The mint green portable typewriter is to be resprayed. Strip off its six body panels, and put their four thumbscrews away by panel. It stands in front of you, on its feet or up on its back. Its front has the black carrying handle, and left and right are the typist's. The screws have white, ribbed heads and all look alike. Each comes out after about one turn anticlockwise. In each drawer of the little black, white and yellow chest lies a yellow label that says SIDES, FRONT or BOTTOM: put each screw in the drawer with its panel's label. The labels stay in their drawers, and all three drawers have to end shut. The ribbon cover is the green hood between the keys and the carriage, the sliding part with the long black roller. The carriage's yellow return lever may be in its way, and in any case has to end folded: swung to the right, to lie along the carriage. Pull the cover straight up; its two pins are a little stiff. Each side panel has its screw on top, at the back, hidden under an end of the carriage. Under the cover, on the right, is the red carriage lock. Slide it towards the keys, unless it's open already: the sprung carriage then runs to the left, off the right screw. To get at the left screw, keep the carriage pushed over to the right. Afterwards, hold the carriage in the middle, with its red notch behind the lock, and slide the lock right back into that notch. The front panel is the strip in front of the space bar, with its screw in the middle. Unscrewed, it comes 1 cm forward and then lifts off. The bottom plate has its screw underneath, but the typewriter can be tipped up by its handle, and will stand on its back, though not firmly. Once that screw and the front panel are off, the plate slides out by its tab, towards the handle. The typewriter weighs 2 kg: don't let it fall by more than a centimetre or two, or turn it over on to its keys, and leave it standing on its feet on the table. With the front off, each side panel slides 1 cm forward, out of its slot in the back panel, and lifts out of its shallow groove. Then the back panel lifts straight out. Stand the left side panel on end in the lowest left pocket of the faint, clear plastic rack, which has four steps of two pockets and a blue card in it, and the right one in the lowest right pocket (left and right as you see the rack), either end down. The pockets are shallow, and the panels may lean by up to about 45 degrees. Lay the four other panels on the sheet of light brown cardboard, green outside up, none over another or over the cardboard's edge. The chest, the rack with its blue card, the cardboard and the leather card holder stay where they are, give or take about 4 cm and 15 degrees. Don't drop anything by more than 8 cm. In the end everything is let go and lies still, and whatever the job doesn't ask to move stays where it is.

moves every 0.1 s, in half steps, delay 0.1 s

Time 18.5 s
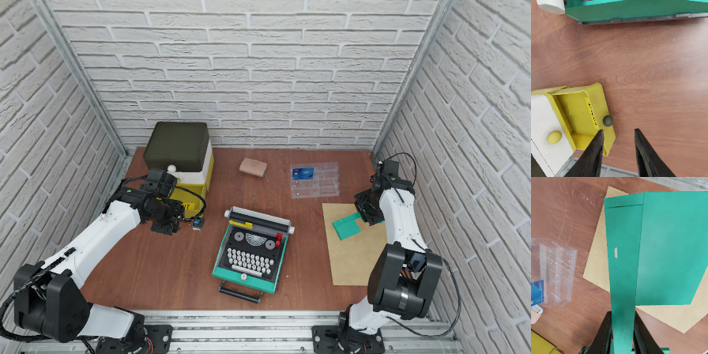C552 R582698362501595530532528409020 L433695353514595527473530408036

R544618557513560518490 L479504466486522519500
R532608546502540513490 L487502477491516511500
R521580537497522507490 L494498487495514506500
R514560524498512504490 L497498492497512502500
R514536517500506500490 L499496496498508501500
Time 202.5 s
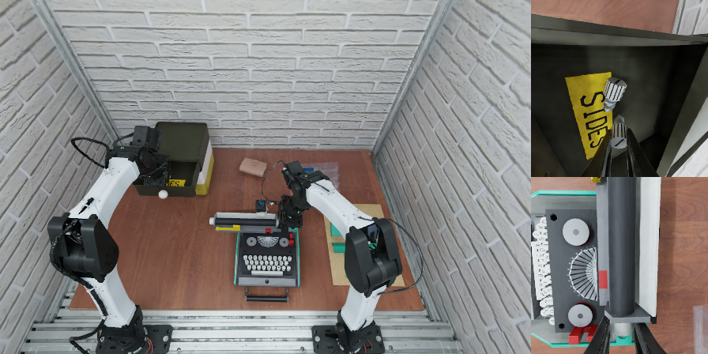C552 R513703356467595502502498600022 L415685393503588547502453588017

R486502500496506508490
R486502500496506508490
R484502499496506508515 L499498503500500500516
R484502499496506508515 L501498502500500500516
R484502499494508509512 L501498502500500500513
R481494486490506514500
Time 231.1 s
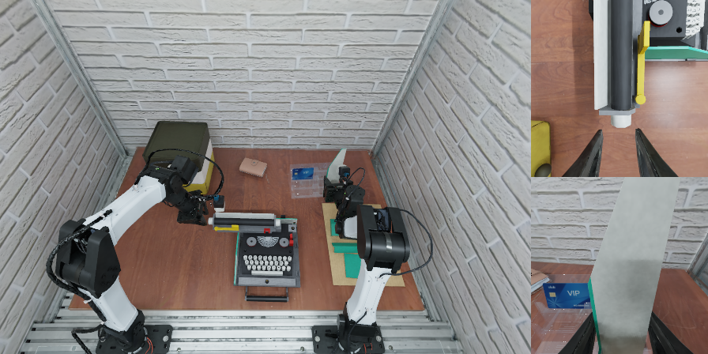C552 R565701407490517598599500511052 L452700358538593503499504400038

R502520530493504500490 L517520500492500503500
R504522527492504498490 L517518503494500502500
R504528517489504498490 L515510504
R504534509487504499490 L515504507
R504538502484504499490 L515500507
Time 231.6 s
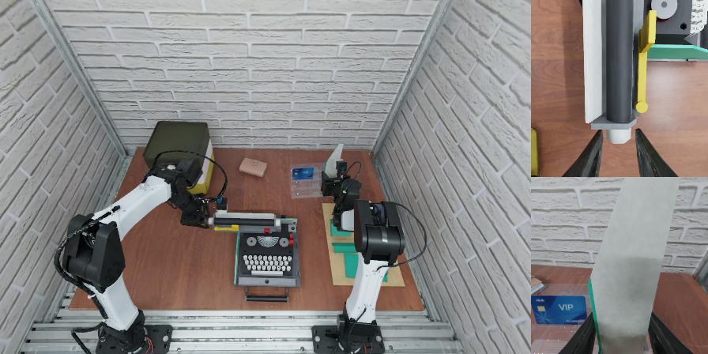C552 R564702414490517598599500511052 L452703358536593499499499400038

R504534499487502499490 L513500505
R504532502484502499490 L513500505
R503530505481502496490 L513500505
R505532507476502497490 L512498506
R502532503478502496490 L507496507
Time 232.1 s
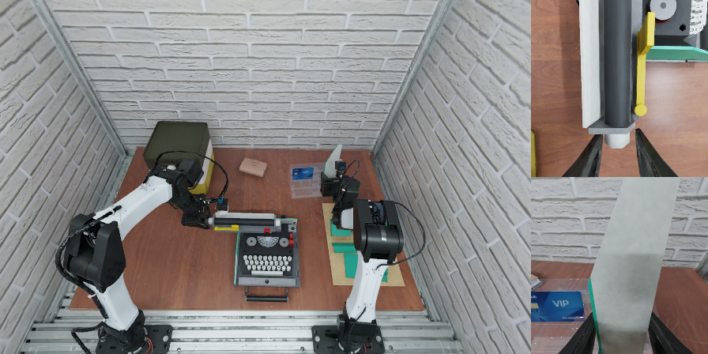C552 R564705415490523597599501510052 L453704357536593498499498400038

R503530498481502496490 L505494507
R503526493485502496490 L502496503
R504518495489502495490
R504512495494502495490
R503508498495502496490
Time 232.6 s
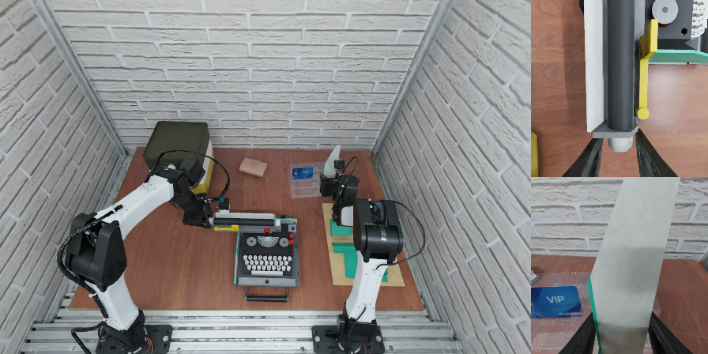C552 R564708415490530595599502510052 L454703358536593498499499400038

R503504498
hold
hold
hold
hold
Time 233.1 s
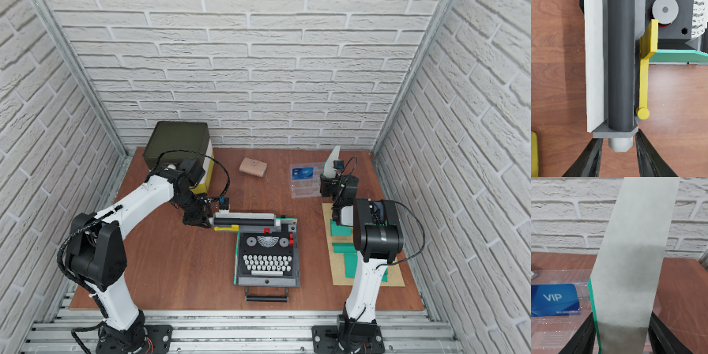C552 R564709415491531595600501510052 L454703358536593498499499400038

R502500499499500498517 L500498500500500500472
R502500499499500498517 L500498500500500500472
R502500499500500500513 L500498500500500500485
R500494500 L499498503501500502490
R500492500 L499498503501500502490
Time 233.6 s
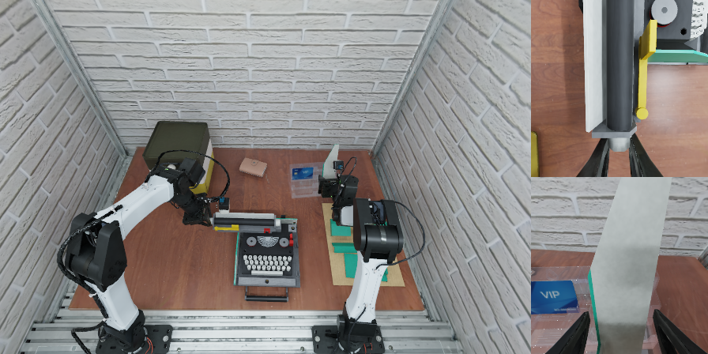C552 R564710415491533594600500509068 L454703358536593498499499400022

R500492500 L499498503501500502490
R502486482 L523502501
R504480461 L544504501
R502476440500500500500 L582504499
R499470432498500501500 L608504498
R477472414481500501500 L604504499
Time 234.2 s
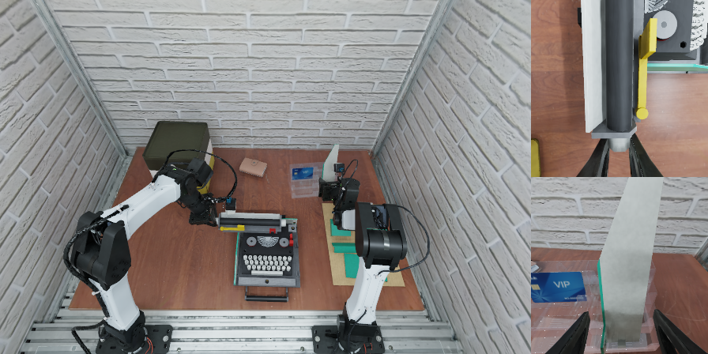C552 R564708409491533594600500509068 L461703358534594498498499400022

R452484392462502502500 L589504499
R431496372445504502500 L554504501
R415514359432504503500 L533504502
R420540349420508504462 L518504502
R430558342410512504462 L514504503
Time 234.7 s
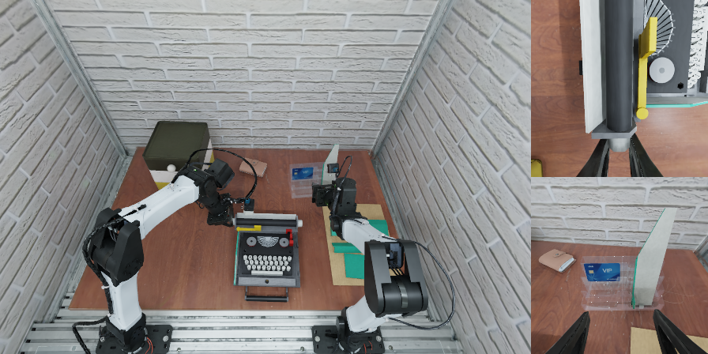C552 R551694390488546588599502512060 L472703357534594498497499400022

R433552340409514502479 L514504503
R434538339410516499500 L514504503
R438530334413516497500 L509504503
R440526330412518495500 L507504503
R445524326413518494500 L502504503
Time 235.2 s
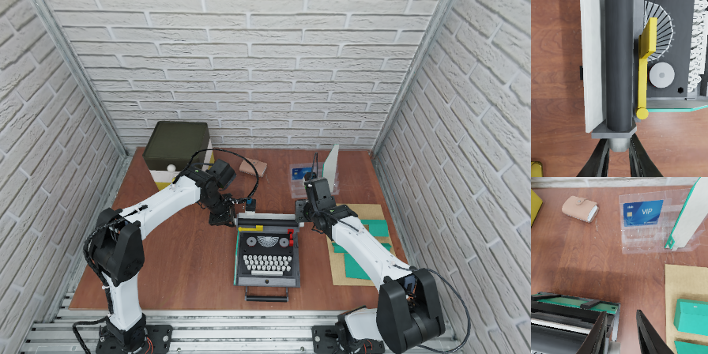C552 R531694365486579559599510511031 L474703357534594499498499400022

R446518328415518493500 L502504503
R474526372433518491500 L501504502
R501532414452518490500 L499504503
R521530449469516490500 L499504503
R518522470480512492500 L499504503
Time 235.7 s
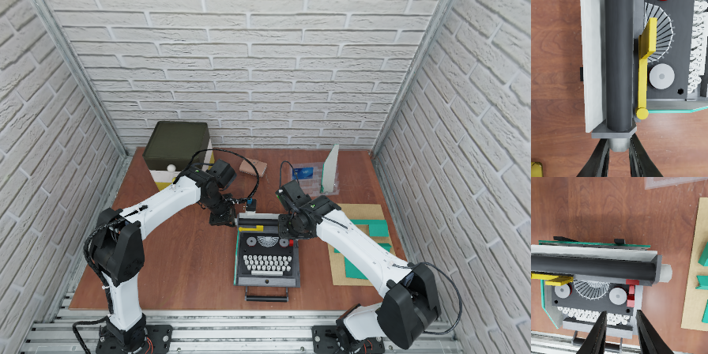C552 R520694344488595530599511503031 L474703357535594499498500400022

R512518482485508493500 L499504503
R510516486488506496500 L499504503
R506512491491504497500 L499504503
R503506493 L499504503
L499504503
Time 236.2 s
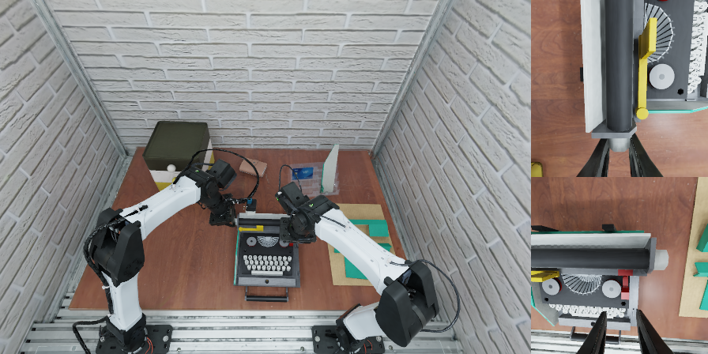C552 R522696341492597523600509499031 L474703357535594499498500400022

L501504502
L500504500
L500504500
L500504500
L500504500
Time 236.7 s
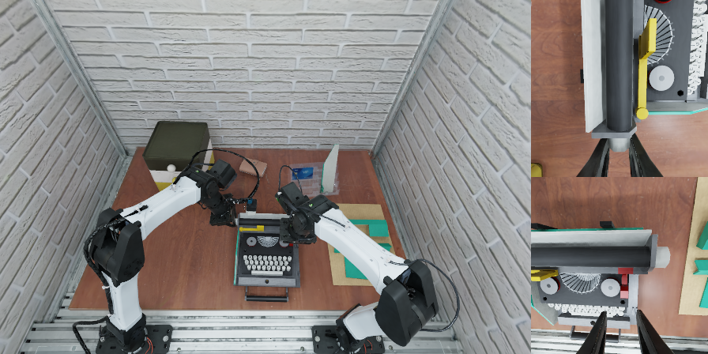C552 R522696341492597522600509498031 L475703357535594499498500400022

L498504501
L497504499
R501518502495498496500 L496504501
R502532503490498492500 L494504499
R502542503486500490500 L494504499
R502530503491498494500 L494504499
R501520502494498495500 L494504499
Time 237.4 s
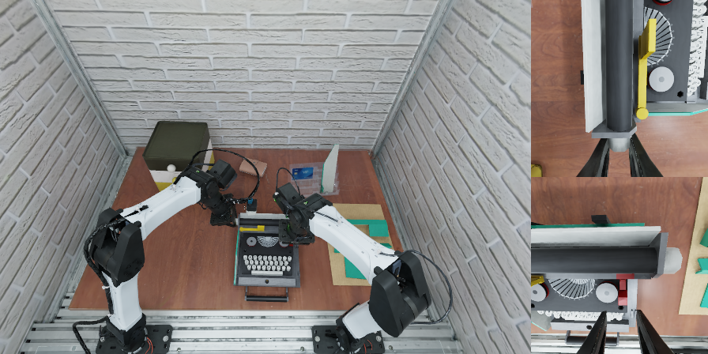C552 R522701341496599517600505497031 L475703357536593499498500400022

R501516502495498496500 L494504499
R501520502494498495500 L494504499
R501522502494498495500 L493504500
R501518502495498496500 L493504500
R502514503496498498500 L494504499
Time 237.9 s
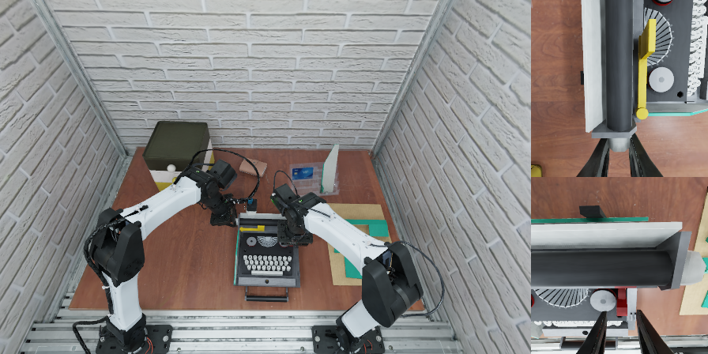C552 R522705341499599512600501497031 L475703357536593499498500400022

R501512504496498498500 L493504500
R499514503495498496500 L493504500
R498510501 L493504500
R500506500 L493504500
L493504500
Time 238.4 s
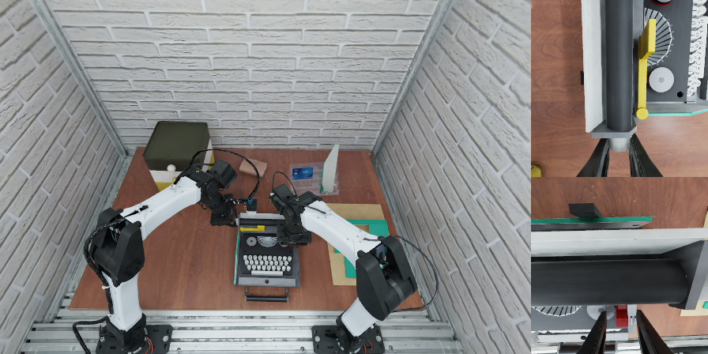C552 R522708342501600509600500496031 L475703357536593499498500400022

L493504500
L493504500
L493504500
L493504500
L493504500
L493504500
L493504500
L493504500
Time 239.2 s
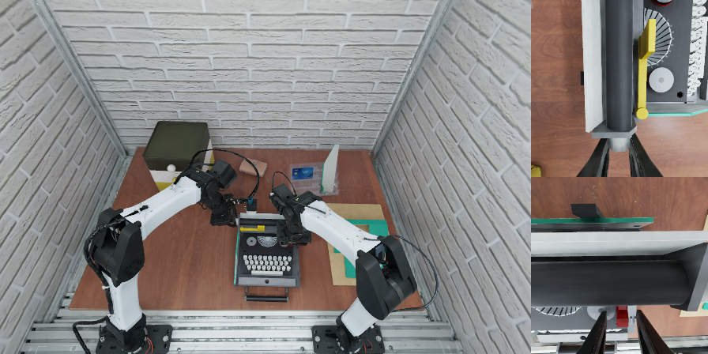C552 R522708342501600509600500497031 L475703357536593499498500400022

L493504500
L493504500
R502500499500500500477 L493504500
R502500499500500500477 L493504500
R502500499500500500489 L493504500
L493504500
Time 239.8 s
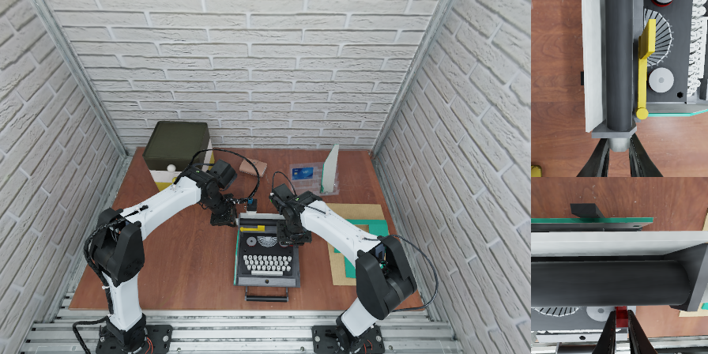C552 R522708342501600509600499497012 L475703357536593499498500400022

L493504500
L492504498
R501500504 L492504498
R500500510 L492504498
R500500514 L492504498
R501500519 L492504498
R500500522 L492504498
R499500520 L492504498
R500500517 L492504498
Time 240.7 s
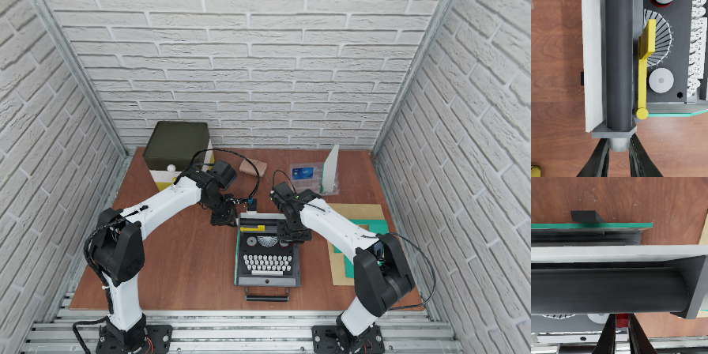C552 R522708343501600508600499498012 L475703357536593499498499400022

R499500516 L490504500
R499502516 L492504498
R499500516 L490504500
R499500516 L490504500
R499500516 L490504500
R497500514 L489504498
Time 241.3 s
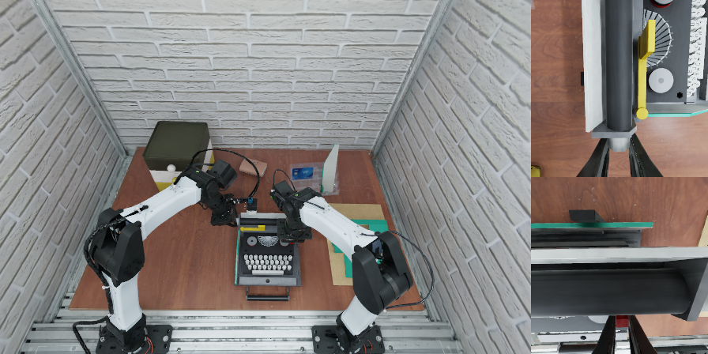C552 R523708344501600507600499498012 L476703357537593499499499400022

R496500512 L489504498
R496500512506502501490 L489504498
R496500512506502501490 L489504498
R496500512506502501504 L489504498
R498500511506502501500 L491504497
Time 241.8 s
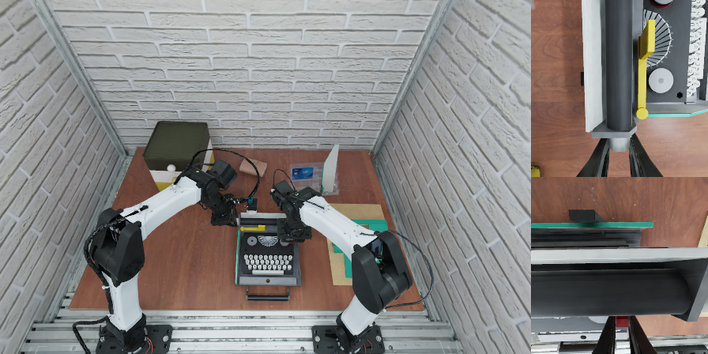C552 R523708344501600507600499498012 L476703357537593499499499400022

R498500511506500501490 L489504498
R498500511 L491504497
R498500511506500501504 L489504498
R498500511 L491504497
R498500511506500501490 L491504497
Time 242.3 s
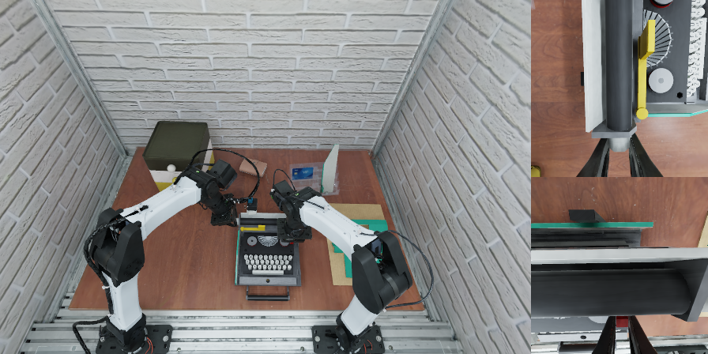C552 R523708344501600507600499498012 L476703357537593499499499400022

R497500509 L489504498
R497500507506500501504 L486504497
R497500507 L486504497
R497500507506500501490 L484504499
R497500507 L484504499
